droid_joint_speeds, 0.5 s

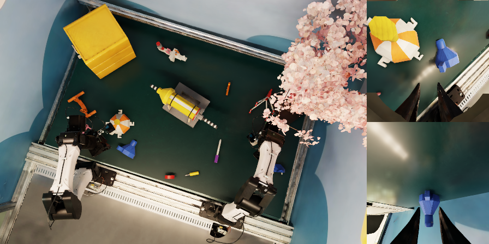R joints -9 112 80 -69 26 -62, 299 -426 59, -24 -41 -88, 84 -54 3, 35. L joints 21 60 34 -66 27 55, 142 280 65, 12 -42 -90, -58 -77 28, 35. Camera 173 -67 1404, 12 4 -99, 30 -95 0

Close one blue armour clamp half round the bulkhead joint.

[0.00, 0.00, 0.00, -0.01, 0.01, 0.01, 0.62, 0.46, 0.13, -0.18, -0.03, 0.35, 0.05, 0.62]
